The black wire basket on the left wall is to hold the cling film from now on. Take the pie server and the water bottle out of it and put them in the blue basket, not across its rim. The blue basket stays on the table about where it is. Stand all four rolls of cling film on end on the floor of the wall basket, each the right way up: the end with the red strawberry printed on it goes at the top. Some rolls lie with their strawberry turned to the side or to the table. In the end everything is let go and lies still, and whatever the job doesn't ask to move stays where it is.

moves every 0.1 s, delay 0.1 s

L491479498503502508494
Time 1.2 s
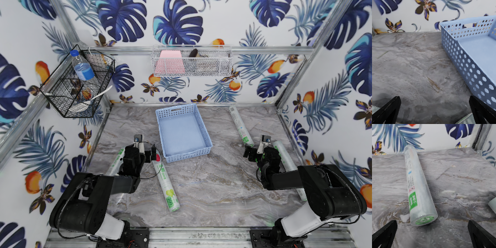C551 R592686367510539591599504488095 L447682365504538592600503495094

L483458497506503515494
L477437496509505521490
L475428497510506525494
L476433497508508527491
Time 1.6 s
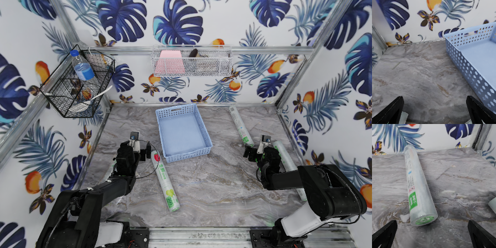C551 R592686367510539591599504488095 L441665364500529596598518495083

L478440496505508528493
L479443495504509528490
L480441495504509528493
L481438494505510529490
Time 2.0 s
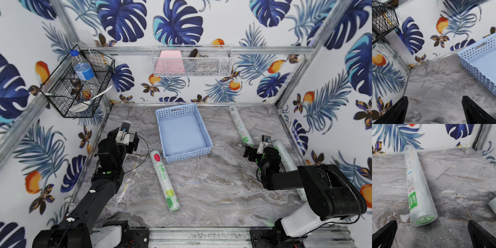C551 R592686367510539591599504488095 L431645363498521598590543493071

L482436494506510529493
L483435493507510528490
L484435493507511528493
L484434492507511528490
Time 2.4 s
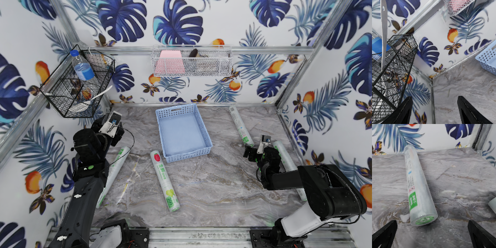C551 R592686367510539591599504488095 L422624363498513599575565493059

L485432492508511528493
L494455495505509520500
L503481498501508512500
L507500500498506506500
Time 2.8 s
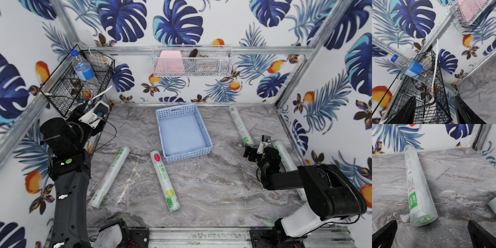C551 R592686367510539591599504488095 L416607361502504600559581495052

L505502500498504503500
L504497500500503502500
L504495499
L503494499
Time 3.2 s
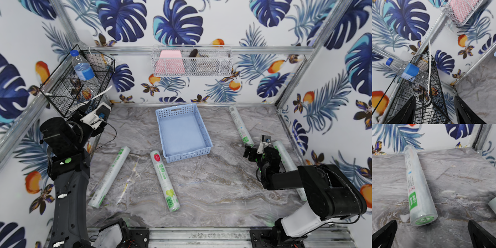C551 R592686367510539591599504488095 L418609361506507600557582491052

L501494499
L500495500
L500497500
hold
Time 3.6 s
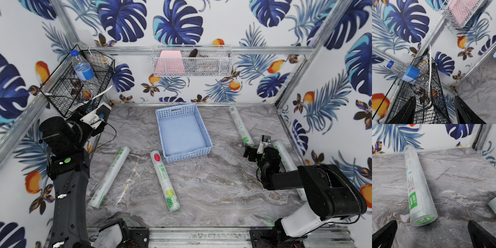C551 R592686367510539591599504488095 L418607361507506600557582491052

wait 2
L502496514500499501495
L505493529500499502494
L506492538500499503500
L503495531500498503500
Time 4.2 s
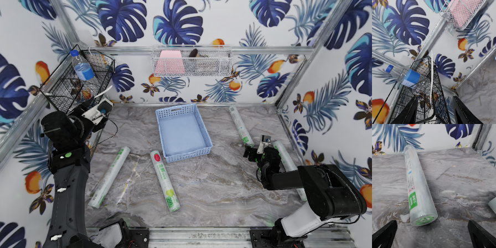C551 R592686367510539591599504488095 L421606368509507599556582489047

L498496525501497503500
L497494521502496502500
L499494521503497502500
L499495519502498502500
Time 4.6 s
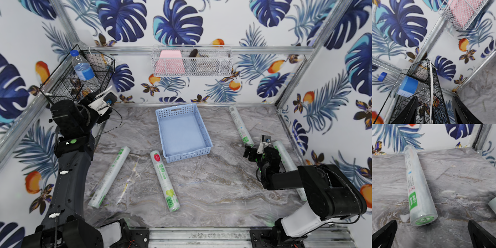C551 R592686367510539591599504488095 L421606376508508599554583488047

L499496516502498502500
L499494513503498501500
L500495511503498501500
L500495510502498501500
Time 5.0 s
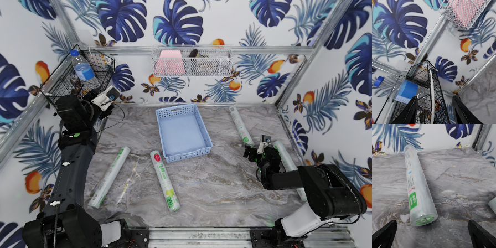C551 R592686367510539591599504488095 L421606380508508599554584489047

L499495511
L499495511
L499498508
L499499505
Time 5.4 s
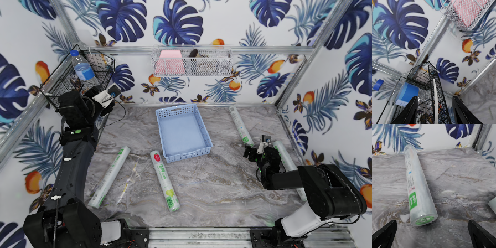C551 R592686367510539591599504488095 L421605383507508599554584489047

L499498503
L500498502
L500498502
L500498502
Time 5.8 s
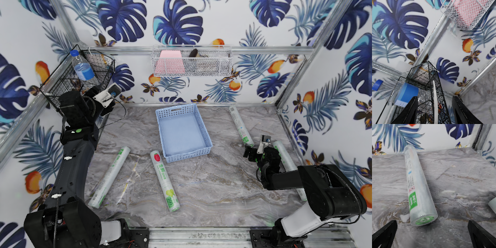C551 R592686367510539591599504488095 L421605383507508599554584490047

L499499501
hold
hold
hold
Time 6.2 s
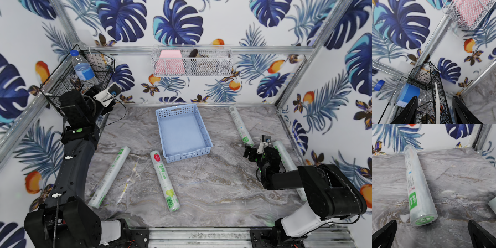C551 R592686367510539591599504488095 L421604384506507600553584491047

hold
hold
L500501500500500500460
L500501500500500500460
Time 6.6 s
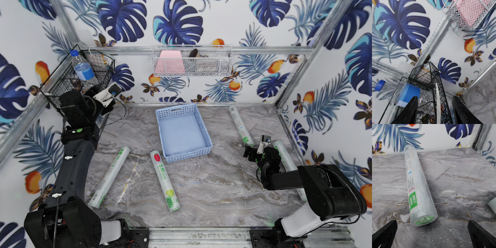C551 R592686367510539591599504488095 L421604384506507600553584491026

L500501500500500500474
L500501500500500500495
hold
hold
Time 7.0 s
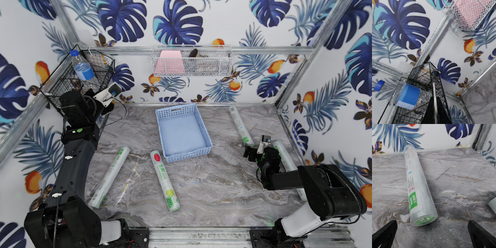C551 R592686367510539591599504488095 L421605384506507600554584491002

hold
L507485499
L514469499
L529456499500502500498
L540449497
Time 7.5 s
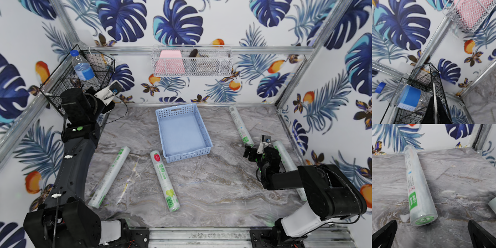C551 R592686367510539591599504488095 L425598384506506600553584492002

L548457496499503500498
L551469497496503500498
L550475499494502500498
L550476499494502500498
